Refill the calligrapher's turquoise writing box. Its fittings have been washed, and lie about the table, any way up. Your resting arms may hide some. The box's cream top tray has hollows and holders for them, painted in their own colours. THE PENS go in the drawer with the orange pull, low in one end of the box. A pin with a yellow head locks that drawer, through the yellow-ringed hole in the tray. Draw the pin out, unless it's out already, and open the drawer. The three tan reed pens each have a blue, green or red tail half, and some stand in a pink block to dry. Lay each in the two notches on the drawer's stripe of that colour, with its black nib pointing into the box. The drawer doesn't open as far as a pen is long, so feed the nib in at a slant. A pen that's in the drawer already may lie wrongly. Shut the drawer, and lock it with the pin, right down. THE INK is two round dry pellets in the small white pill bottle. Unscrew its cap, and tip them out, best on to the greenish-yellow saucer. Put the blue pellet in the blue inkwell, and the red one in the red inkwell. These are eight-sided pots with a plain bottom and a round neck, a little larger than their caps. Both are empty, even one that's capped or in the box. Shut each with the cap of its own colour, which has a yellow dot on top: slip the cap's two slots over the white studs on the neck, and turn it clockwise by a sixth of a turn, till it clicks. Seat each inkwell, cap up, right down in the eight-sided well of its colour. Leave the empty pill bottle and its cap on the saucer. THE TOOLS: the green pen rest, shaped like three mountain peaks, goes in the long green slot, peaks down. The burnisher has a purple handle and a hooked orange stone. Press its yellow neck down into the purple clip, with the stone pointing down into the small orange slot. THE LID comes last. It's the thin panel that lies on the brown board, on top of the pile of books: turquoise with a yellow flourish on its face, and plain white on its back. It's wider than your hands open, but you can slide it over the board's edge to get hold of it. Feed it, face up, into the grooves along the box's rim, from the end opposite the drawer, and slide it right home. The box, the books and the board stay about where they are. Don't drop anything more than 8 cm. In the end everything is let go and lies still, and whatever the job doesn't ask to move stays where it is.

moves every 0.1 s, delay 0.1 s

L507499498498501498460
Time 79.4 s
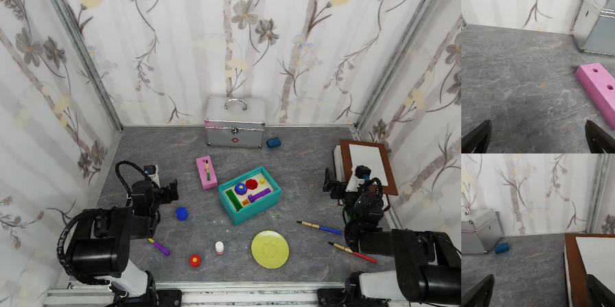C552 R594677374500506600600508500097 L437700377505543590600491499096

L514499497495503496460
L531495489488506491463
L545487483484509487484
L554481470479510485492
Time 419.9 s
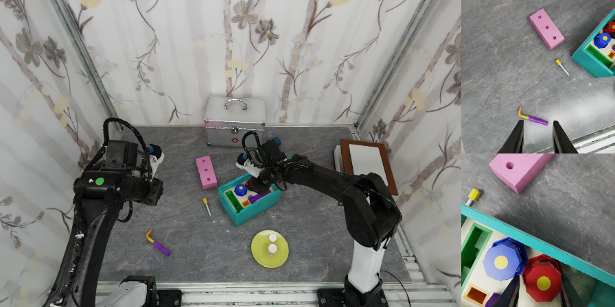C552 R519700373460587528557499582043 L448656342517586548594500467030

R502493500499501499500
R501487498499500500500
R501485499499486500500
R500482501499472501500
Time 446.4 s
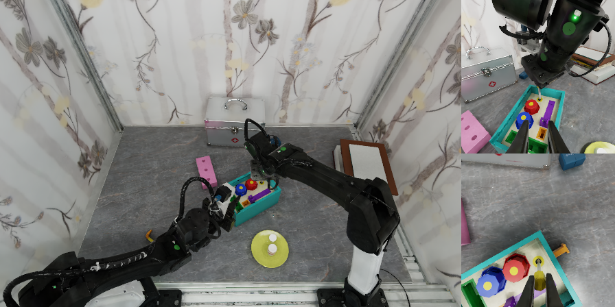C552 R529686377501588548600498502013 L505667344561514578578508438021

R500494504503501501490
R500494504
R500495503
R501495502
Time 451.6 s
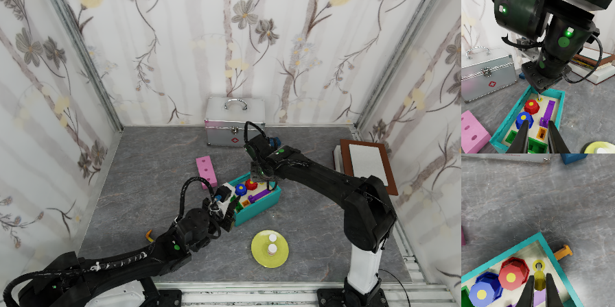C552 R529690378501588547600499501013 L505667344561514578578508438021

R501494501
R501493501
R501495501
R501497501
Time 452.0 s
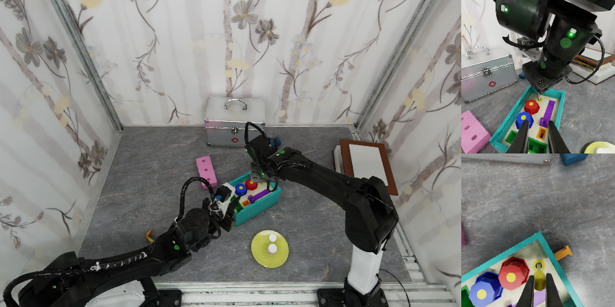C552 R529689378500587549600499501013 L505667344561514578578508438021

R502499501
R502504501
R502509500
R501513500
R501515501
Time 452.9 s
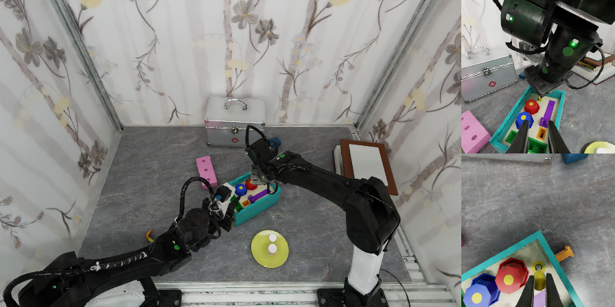C552 R529693378500587550600500501013 L505667344561514578578508438021

R500518501
R500518502
R500519501
R500521501
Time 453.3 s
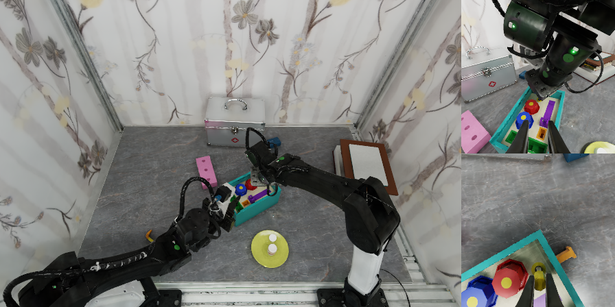C552 R529694378499586550600500502013 L505667344561514578578508438021

R500523501
R499523501
R499522501
R499520502
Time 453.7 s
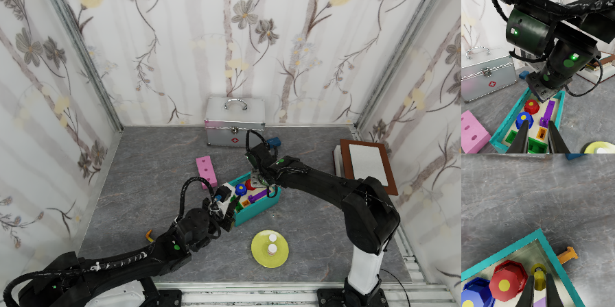C552 R529696378499586551600500502013 L505667344561514578578508438021

R500519502497500498490
R500519502497500498490
R499518501498500498490
R499519501497500498490
R499517501
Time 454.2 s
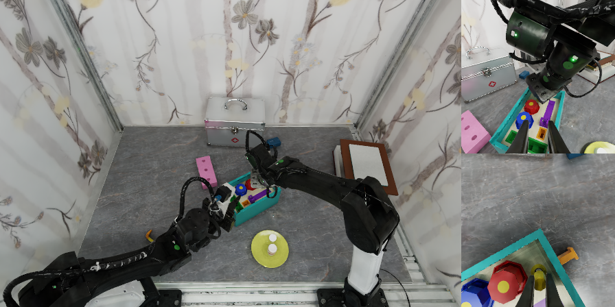C552 R529699378500587550600499502013 L505667344561514578578508438021

R500511501
R500505500
R500505500
R500505500
R500504500
R500504500
R500504500
R500504500
R500504500
R500504500
R500504500
R500502500
R500501500
R500501500499501500514
R500501500499501500510
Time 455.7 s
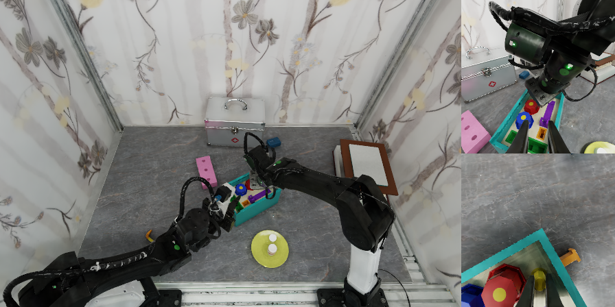C552 R529700378500587550600498502014 L505667344561514578578508438021

R500501500499500500508
R501495499
R501494498
R500494498
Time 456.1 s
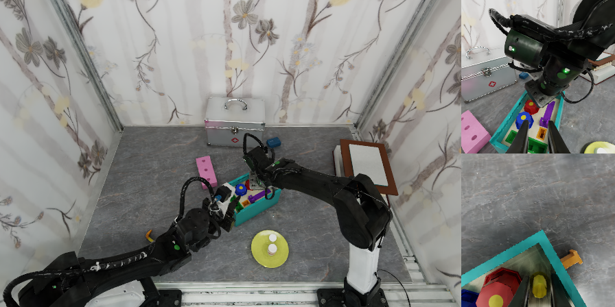C552 R529701379501587550600498502023 L505667344561514578578508438021

R500493496 L497504501500500505522
R500492494 L495508502501500510521
R500484489 L486520505500501524512
R500476484 L479529506500502535500
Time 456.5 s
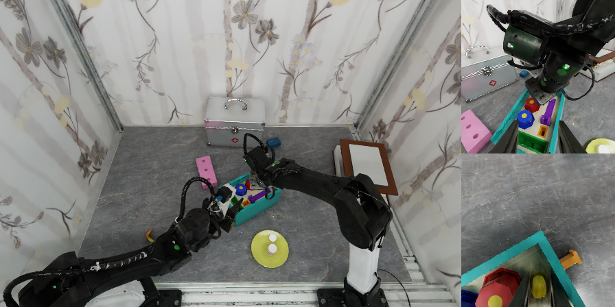C552 R529701379501587549600498502023 L504670344560519578577514437041

R500463481 L467535504499506547500
R499451481 L461538499498510554500
R497448486 L452541488494516558500
R498450491 L446545478490520560500
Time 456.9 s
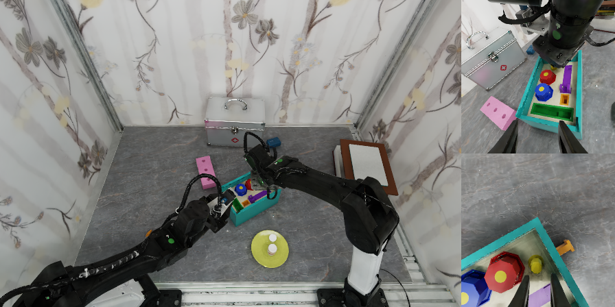C552 R529693375501588548600498502023 L494679346549545575560545434042

R501462493 L439545464484525559500
R503473493 L434542453480528557500
R503482492 L431536440475532553500
R502484494 L430531431472534549500
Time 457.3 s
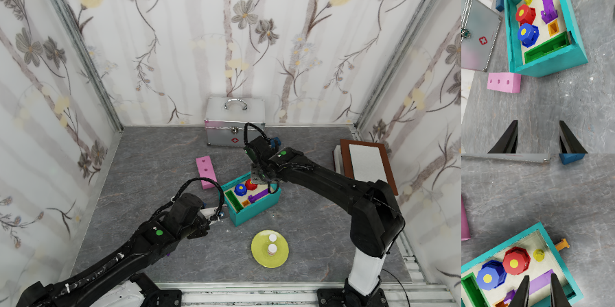C552 R529686374502588547600497502023 L474691336527579554509554416042

R500485495 L433531433470535547500
R499484497503500502500 L437532438469535546500
R498483498503500502500 L443534453471533544500
R498483498503500502500 L447532466475531543500
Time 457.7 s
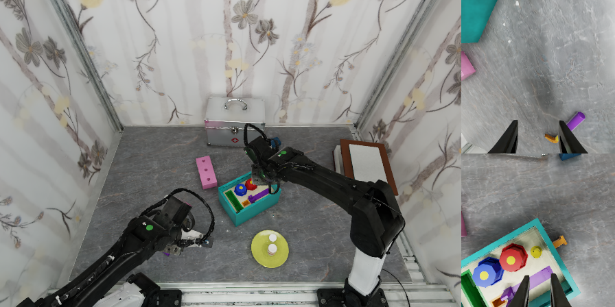C552 R530686373502588547600497501023 L458701321501597526464525410042

R498485498503500502500 L457522479482525534500
R499489499 L465515485487519526500
R500496499 L475506489492512517500
L482503490493506511500
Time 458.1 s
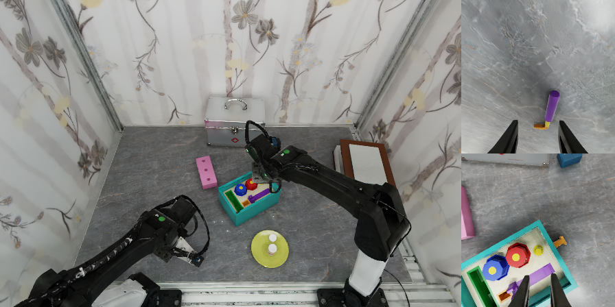C552 R529682373500587549600499501023 L452706320484597518445507417042

R500503500 L486501489494503508500
R500503500 L488501489494501506500
R500503500 L488501489495500505500
R500502500 L489501488494500505500
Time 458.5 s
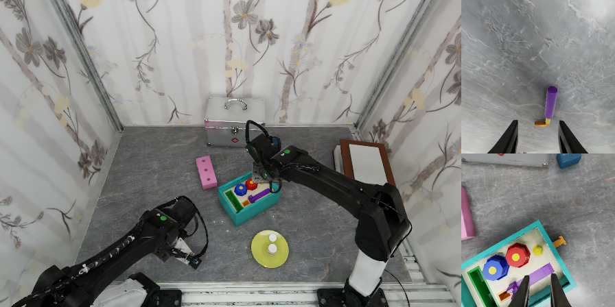C552 R529682373500587549600499501023 L451706320482597518443504418042

R500502500 L490501489495499504500
R500502500 L493500491496499503500
R500502500 L495500494497499502500
R500502500 L498500497
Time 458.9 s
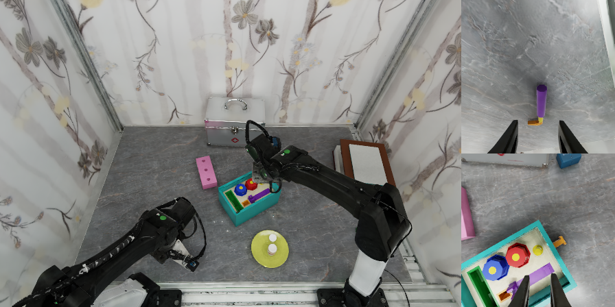C552 R529682373500587549600499501023 L448706317478597514443499418042

R500502500
R500502500
R500502500
R500502500
R500502500
R500502500
R500502500
R500502500
R500502500
hold
R500502500 L502511502
L504523502502500498500
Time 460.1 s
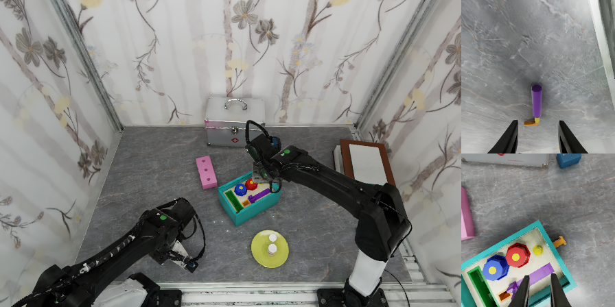C552 R529682373500587549600499501023 L448707317478597513443498418042

L502529502
L499528503
L501519507503499498500
L502515508502500498500
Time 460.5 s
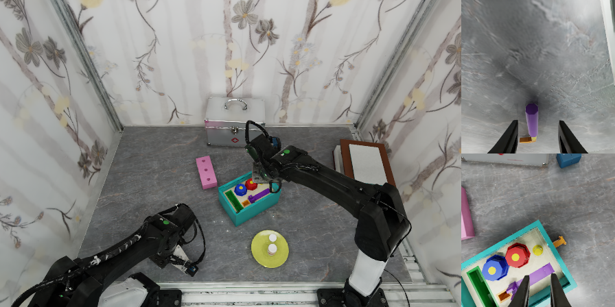C552 R529682373500587549600499501023 L447715316477597512444497417042

L502509506
L501505504
L501503502
L501502500
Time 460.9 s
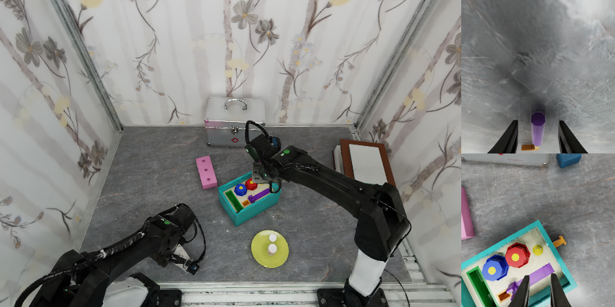C552 R529682373500587549600499501023 L448717318478597513444499417042

L500502500
L500502499
L500502499
hold
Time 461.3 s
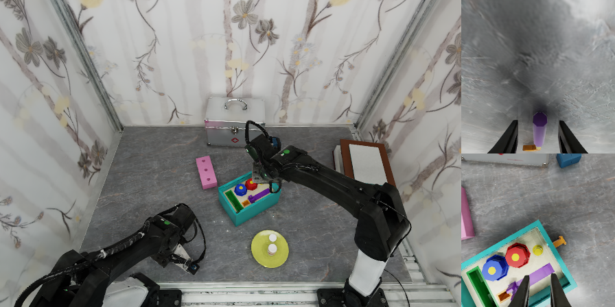C552 R529682373500587549600499501023 L448717318478597513444499417042

hold
hold
L500500500501500500460
L500500500500500500460
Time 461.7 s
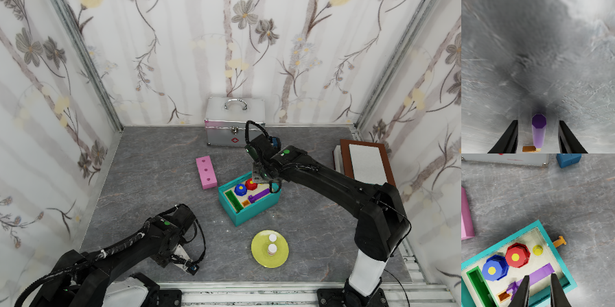C552 R529682373500587549600499501023 L448718317478597513443499418017

L500500500500500500479
L500499500500500500488
L500499500500500500488
L500499500500500500488
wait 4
L500495501
L501490501
L505479503501496497490
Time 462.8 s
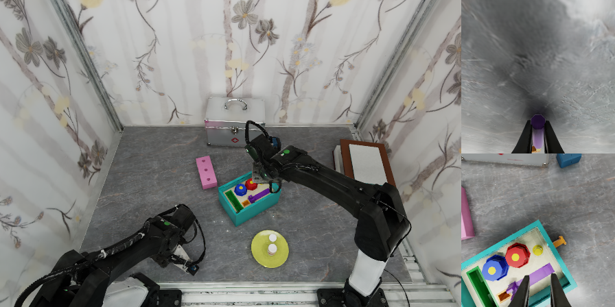C552 R529682373500587549600499501023 L447717317478597513443498418013

L509469507502492494490
L521465514503481487490
L529468517502471480490
L539472521500462473490
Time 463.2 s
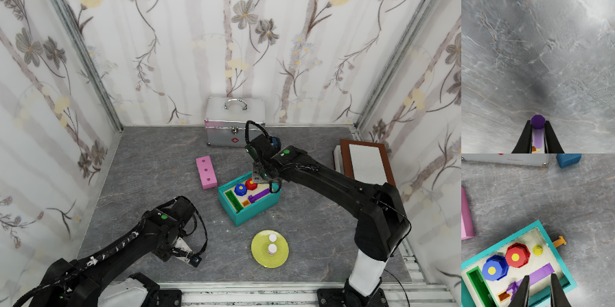C552 R529682373500587549600499501023 L452707322486598516454508412013

L545475524498455468490
R494497497500498502517 L550473529495452465490
R488494495500497505517 L554469533493450462490
R472484485500491512510 L555464537491450460490
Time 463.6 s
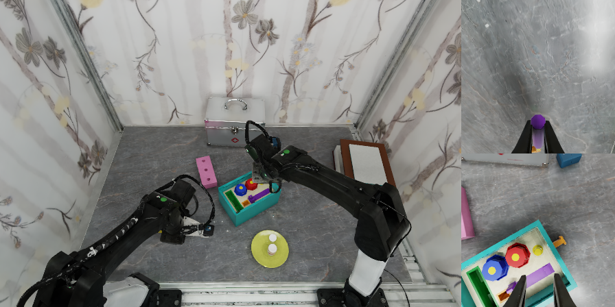C552 R529682373500587549600499502039 L463699331509599513499513401013

R457473476500486520500 L555460539488450459490
R443457463500479528500 L554455541485452458490
R435440455501475534500 L554451543482453457490
R439434453501475534500 L551445544479456456490
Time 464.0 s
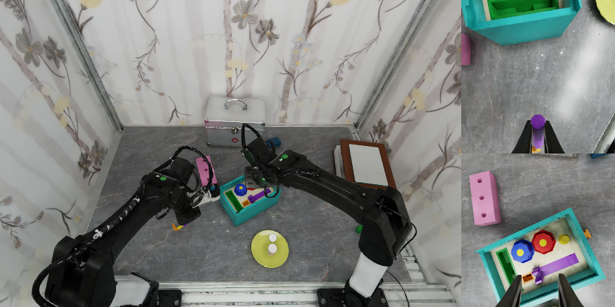C552 R513674361471585544595522520039 L478685344541590514552490415013

R446437453501475531500 L549442544476458455490
R461453463500480524500 L544438543473462455490
R473465472500485518500 L540437541471466455490
R484476483500490512500 L532446532475475463490
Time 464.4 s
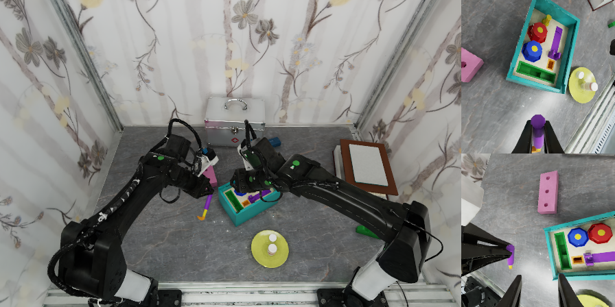C552 R503663352449577537585540534039 L487672356564575516568454444013

R491481490501494508500 L525456524480483470490
R494482493502495506500 L518471514487491480490
R496483495503496506500 L512481509493496487490
R496483495503497505500 L509487508498498491490
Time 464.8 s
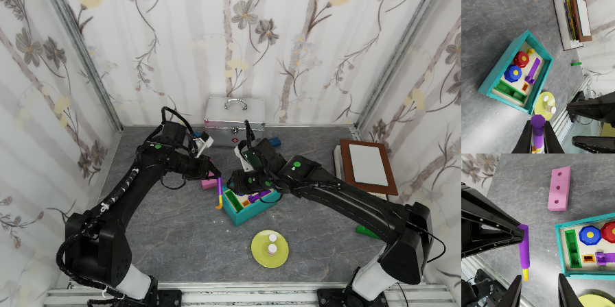C552 R501663350445577534583543536039 L492664360576563515564431465013

R496483496503497505500 L507489508501500494490
R497483497503498505500 L506490509502500495490
R498487499502498504500 L506491509503501495490
R498492500 L505492508503501496490
